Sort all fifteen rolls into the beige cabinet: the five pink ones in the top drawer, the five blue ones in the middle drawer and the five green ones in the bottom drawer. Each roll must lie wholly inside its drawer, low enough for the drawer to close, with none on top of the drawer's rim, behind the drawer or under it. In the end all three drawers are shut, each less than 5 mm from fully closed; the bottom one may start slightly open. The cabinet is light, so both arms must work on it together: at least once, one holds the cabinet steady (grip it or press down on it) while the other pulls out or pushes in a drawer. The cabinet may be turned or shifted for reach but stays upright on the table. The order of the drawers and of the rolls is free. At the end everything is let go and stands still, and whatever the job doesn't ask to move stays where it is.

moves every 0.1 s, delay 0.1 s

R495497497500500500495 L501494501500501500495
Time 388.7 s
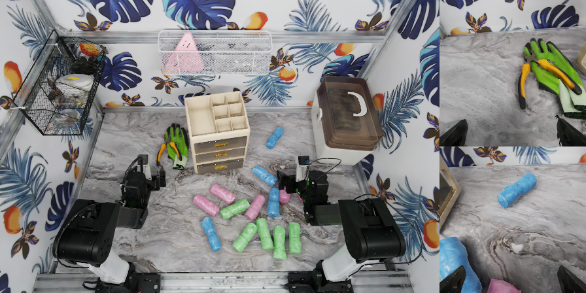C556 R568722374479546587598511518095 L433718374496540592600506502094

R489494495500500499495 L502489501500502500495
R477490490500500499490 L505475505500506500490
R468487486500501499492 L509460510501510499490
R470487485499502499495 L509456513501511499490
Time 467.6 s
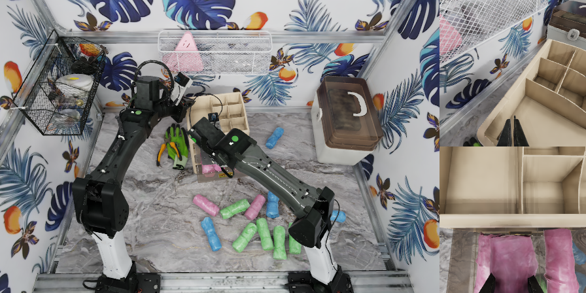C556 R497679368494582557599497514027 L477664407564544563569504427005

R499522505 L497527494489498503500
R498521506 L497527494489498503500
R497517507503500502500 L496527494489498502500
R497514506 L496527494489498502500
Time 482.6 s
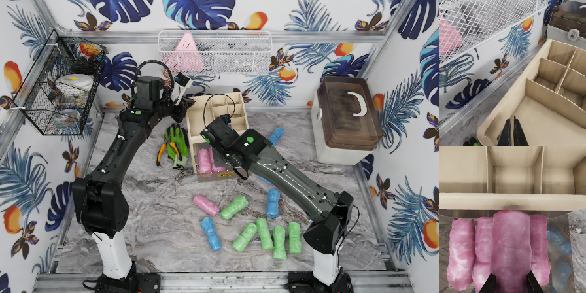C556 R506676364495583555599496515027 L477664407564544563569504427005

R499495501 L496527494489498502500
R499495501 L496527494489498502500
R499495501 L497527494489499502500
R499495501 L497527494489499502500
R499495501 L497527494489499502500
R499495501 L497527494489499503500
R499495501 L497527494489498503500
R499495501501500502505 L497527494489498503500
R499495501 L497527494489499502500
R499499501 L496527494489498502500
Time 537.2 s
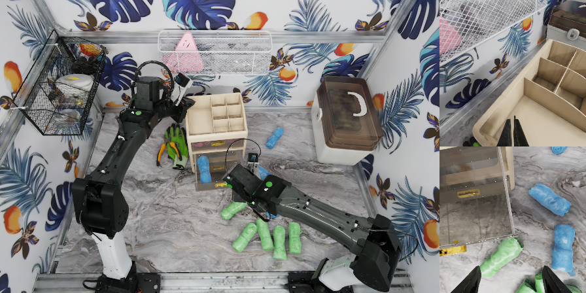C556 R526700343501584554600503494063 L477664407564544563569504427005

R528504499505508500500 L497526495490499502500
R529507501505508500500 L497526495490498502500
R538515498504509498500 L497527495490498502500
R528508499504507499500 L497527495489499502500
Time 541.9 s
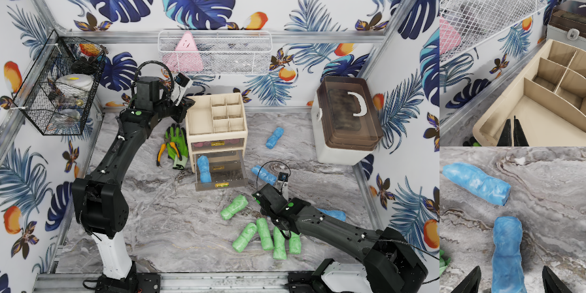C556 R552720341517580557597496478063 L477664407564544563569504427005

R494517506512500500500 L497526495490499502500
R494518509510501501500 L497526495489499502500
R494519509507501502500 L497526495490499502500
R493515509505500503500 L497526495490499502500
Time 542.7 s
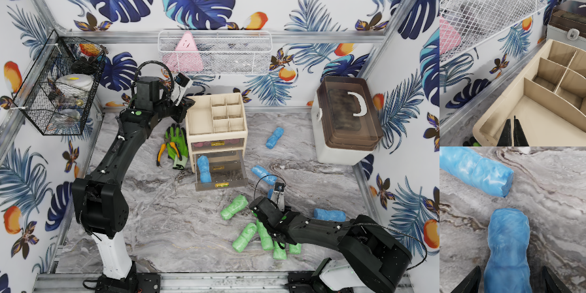C556 R551732342517574565598497478063 L477664407564544563569504427005

R497503502 L497526495490499502500
R498502501501500501495 L497526495490499502500
R499503500501500500495 L497526495490499502500
R500503500500500500490 L497527495489499502500
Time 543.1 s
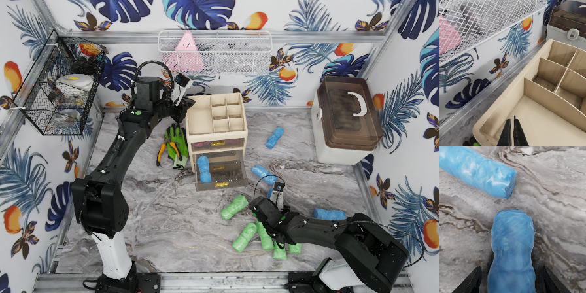C556 R550733343516573566598498478059 L477664407564544563569504427005

R499502500500499500490 L497526495490499502500
R499502500500499500490 L497526495490499502500
R499502500500500499490 L497527495489498502500
R499502500500500500490 L497526495490499502500
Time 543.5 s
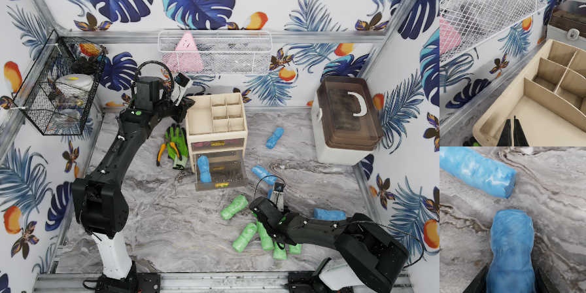C556 R550733342516573566598498478044 L477664407564544563569504427005

R499502500500500500490 L497526495490499502500
R499502500500500500490 L497526495490499502500
R499502500499500500490 L497526495489499502500
R499502500499500500490 L497526495490499502500
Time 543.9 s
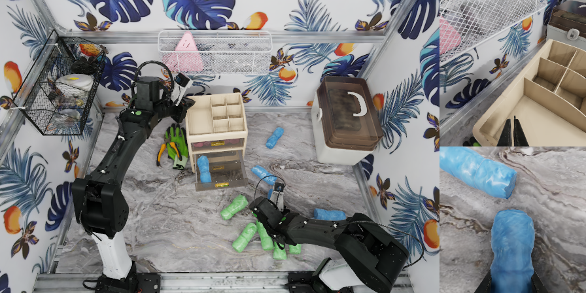C556 R550733343516573567598498478031 L477664407564544563569504427005

R499502500499500499490 L497527495489499502500
R499502500499500499490 L497526495490499502500
R499502500499500500490 L497527495490499502500
R499501500499500500490 L497526495490499502500
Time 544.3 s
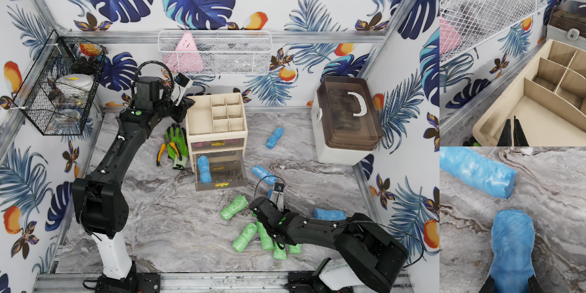C556 R550733343516573567598498478027 L477664407564544563569504427005

R499502500499500500495 L497527495489499502500
R499501500499500500495 L497527495489499502500
R499495500499500500495 L497527495490499502500
R499490500499500500505 L497526495490498502500
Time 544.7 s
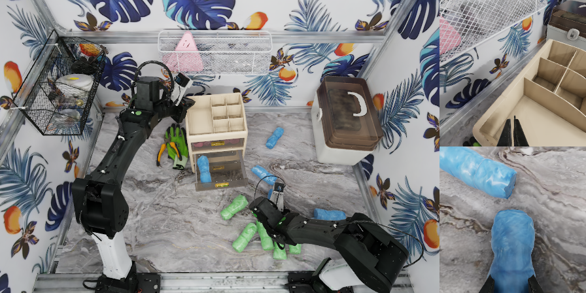C556 R550733343516573567598498478027 L477664407564544563569504427005

R495474502499498499500 L497526495490498502500
R490459505499497499500 L497526495490499502500
R481441513499495499500 L497527495489499502500
R477433515498494497500 L497526495489499502500
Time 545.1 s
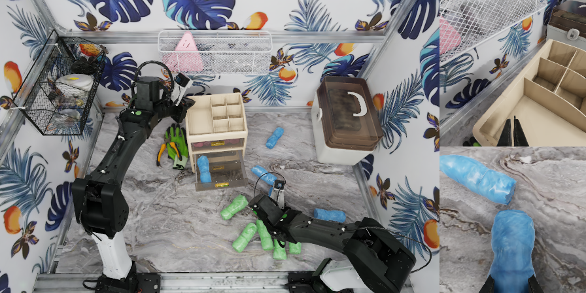C556 R549726344517573566598497479027 L477664407564544563569504427005

R478433515496491494500 L497526495490499502500
R481437512494489492500 L497526495490499502500
R478443512492487490500 L497526495490499502500
R473448514490486489500 L497526495490499502500
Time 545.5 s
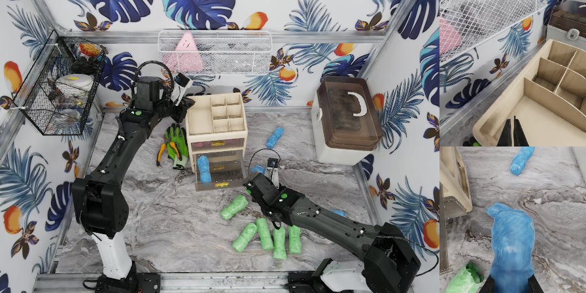C556 R540700353513571569599495486027 L477664407564544563569504427005

R468464514489486488500 L497527495489499502500
R466477510489487489500 L497526495490499502500
R465486507490487490500 L497526495490499502500
R474492501492490493500 L497527495490498502500
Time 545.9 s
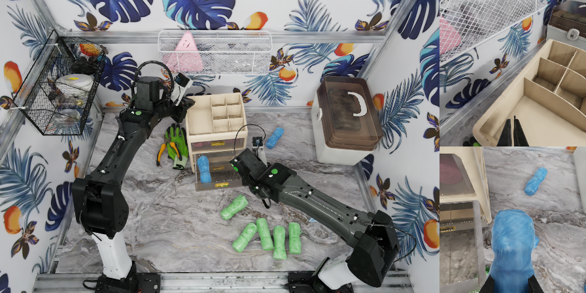C556 R529689360514574565599484498027 L477664407564544563569504427005

R473493502494492495500 L497527495490498502500
R473494503494493496500 L497527495489499502500
R468494506495494498500 L497526495489499502500
R471495505496494498500 L497526495490499502500
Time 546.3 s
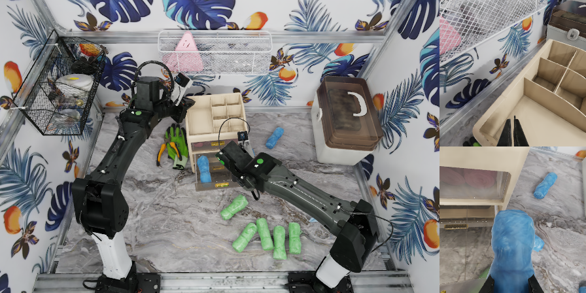C556 R521687363514576563598479505028 L477664407564544563569505427005

R478500502496495499500 L497526495490499502500
R482502502497496499500 L497527495489499502500
R485504502497497500500 L497526495489499502500
R486503502498497501500 L497526495489499502500
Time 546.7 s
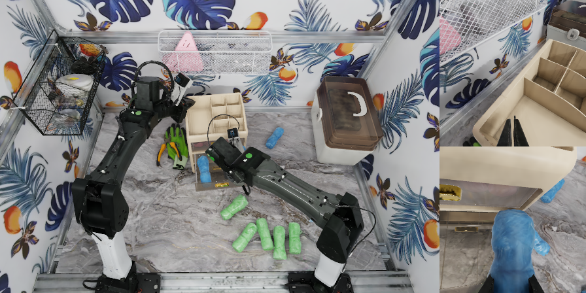C556 R517688364514577562597476507028 L477664407564544563569505427005

R488503501499497501500 L497526495490499502500
R489503500499497502500 L497526495490498502500
R489505501499498503500 L497526495490498502500
R489508501499498503500 L497526495489499502500
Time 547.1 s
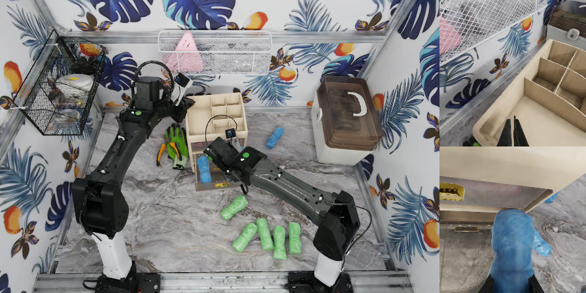C556 R517689365515577562597475508028 L477664407564544563569505427005

R490509500499498502500 L497526495489499502500
R491509499498498502500 L497526495489499502500
R492507499498498502500 L497527495489499502500
R492505499498498502500 L497526495490499502500
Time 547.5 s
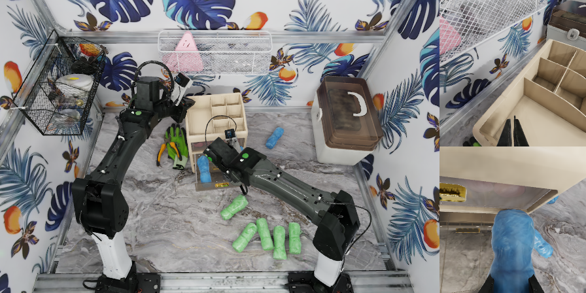C556 R516690365514577562597476508028 L477664407564544563569505427005

R492505499 L497526495489499502500
R492505499 L497526495490498502500
R492505499 L497527495490499502500
R493505499 L497527495489499502500
R493504499 L497527495489499502500
R493503499 L497526495489499502500
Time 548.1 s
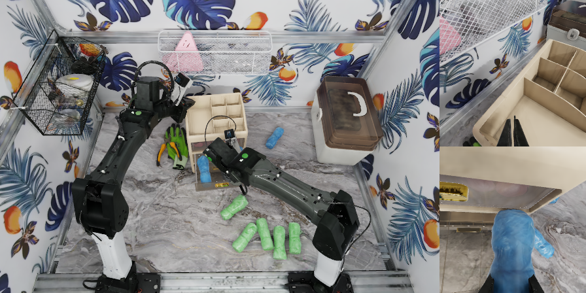C556 R516691365513578562597476509028 L477664407564544563569505427005

R494502499 L497526495490499502500
R494502499 L497526495490499502500
R494501499 L497527495489498502500
R494501499 L497527495489498502500
R494501499 L497526495489499502500
R494502499 L497526495489499502500
R494501499 L497526495490499502500
R495501500 L497526495489499502500
R495500500 L497527495489499502500
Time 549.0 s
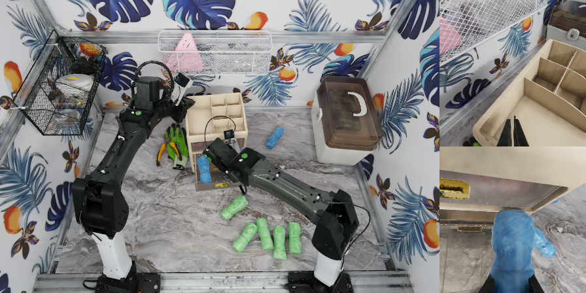C556 R515691365513578561597476510028 L477664407564544563569505427005

R495500500 L497527495489499502500
R495500500 L497526495490499502500
R495500500 L497526495490498502500
R495500500 L497527495489499502500
R495500500 L497526495489499502500
R496499500 L497526495489499502500
R497498500 L497526495490499502500
R498497500 L497526495490499502500
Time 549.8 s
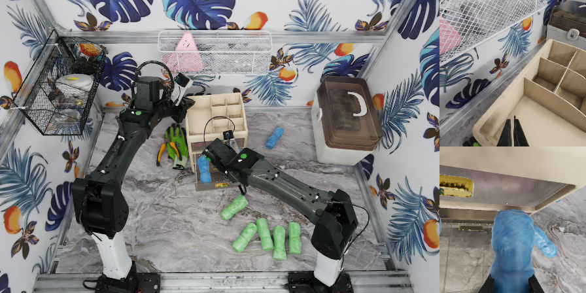C556 R515692365512579561597477510028 L477664407564544563569505427005

R498497500 L497527495489499502500
R499497500 L497527495489499502500
R498500502503499501500 L497526495490499502500
R497503504504499501500 L497526495490498502500
R498513504504499500500 L497527495489498502500
R500519504504499500500 L497527495489499502500
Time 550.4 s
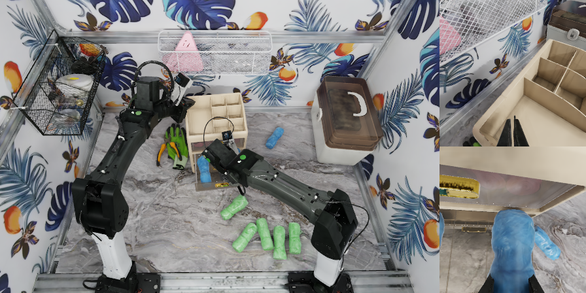C556 R513694365511578562597478511028 L477664407564544563569505427005

R501521507503500500500 L497526495489499502500
R500518511504501500500 L497526495489499502500
R499512515504501501500 L497526495490499502500
R500512515503501500500 L497526495490499502500
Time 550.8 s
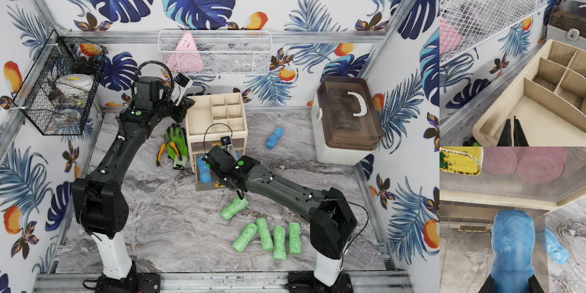C556 R512701366510577563597478512028 L477664407564544563569505427005

R504509511 L497526495489499502500
R506505508 L497526495489499502500
R506503504 L497526495490499502500
R506503503 L497526495490498502500
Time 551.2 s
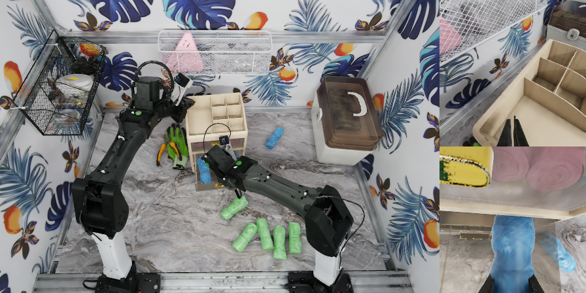C556 R511703368509576564597478512028 L477664407564544563569505427005

R506503502500501499514 L497526495490498502500
R507503502500501499512 L497527495489499502500
R507503502500501499507 L497526495489499502500
R508504501 L497526495489499502500
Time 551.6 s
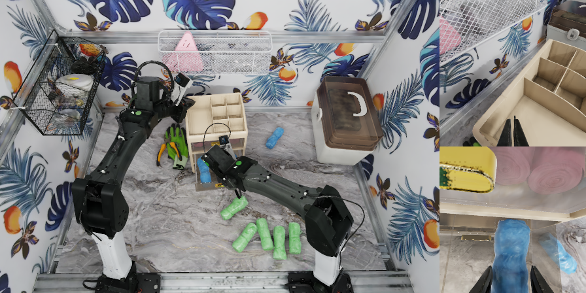C556 R511702369509576564597479512040 L477664407564544563569505427005

R508504501 L497526495490499502500
R508503500 L497526495489499502500
R507497499 L497526495489499502500
R506492499 L497526495490499502500
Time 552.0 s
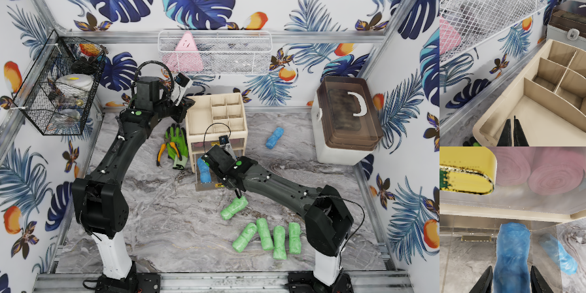C556 R511703369508576564597479512040 L477664407564544563569505427005

R504479497 L497526495490499502500
R502466496 L497527495489498502500
R507465497500499500500 L497526495489498502500
R514473496499497500500 L497526495489499502500
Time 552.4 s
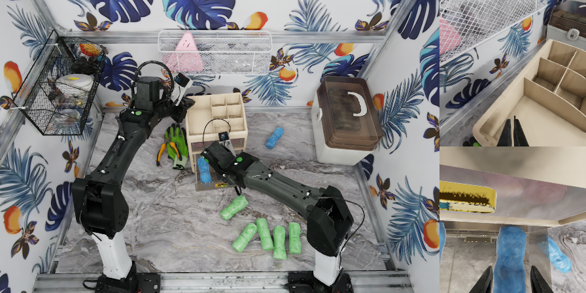C556 R510695370507575565597480512040 L477664407564544563569505427005

R531483495497492499524 L497526495490499502500
R541481497496487502524 L497526495490499502500
R544480500497487503513 L497526495489499502500
R540483503498484505500 L497526495489499502500
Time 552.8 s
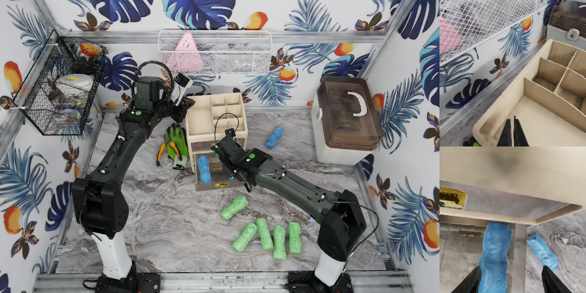C556 R521692370504578562596480520063 L477664407564544563569505427005

R535490503498480506500 L497526495490499502500
R532498500497479505500 L497526495489499502500
R530506502497478506500 L497527495489499502500
R525511502498475507500 L497526495490498502500
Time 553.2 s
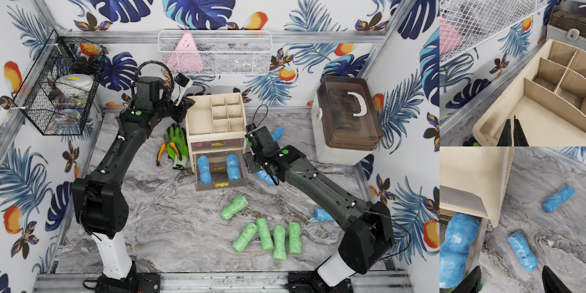C556 R535692372492581558593485534063 L477664407564544563569505427005

R517512500499477507500 L497526495490498502500
R512517500499477507500 L497527495489499502500
R507520500500475508500 L497527495489499502500
R504518500500477507500 L497526495489499502500
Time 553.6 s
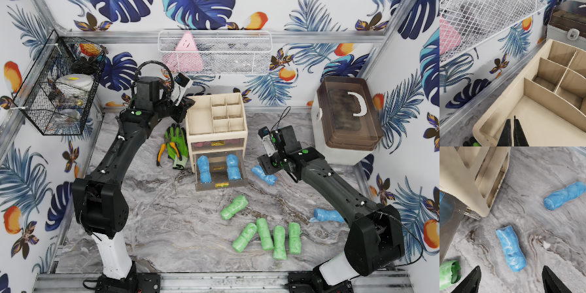C556 R543701372479584550586491550063 L477664407564544563569505427005

R504521501500478507500 L497526495490499502500
R500523501500479506500 L497526495490499502500
R499527499498481506500 L497526495489499502500
R498521497498485505500 L497527495489499502500
